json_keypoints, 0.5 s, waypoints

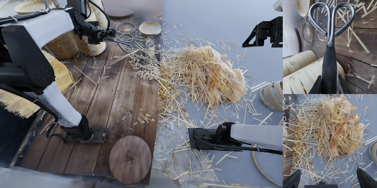R 274 -359 321, 50 -2 -86, -2 -100 1, 92. L 495 278 194, 65 -17 -74, -75 1 -66, 25. Camera -68 20 573, 48 5 -88, 5 -100 -3
{"right": {"points": [213.7, -356.7, 425.0, 274.8, -302.9, 320.6, 273.1, -414.7, 321.9]}, "left": {"points": [417.7, 297.9, 283.0, 478.2, 278.2, 178.8, 512.4, 277.6, 208.6]}}

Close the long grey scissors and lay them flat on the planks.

{"right": {"points": [213.7, -356.6, 425.1, 274.9, -302.9, 320.8, 273.2, -414.7, 322.1]}, "left": {"points": [470.3, 258.2, 293.5, 571.0, 270.3, 228.5, 580.4, 270.6, 246.2]}}
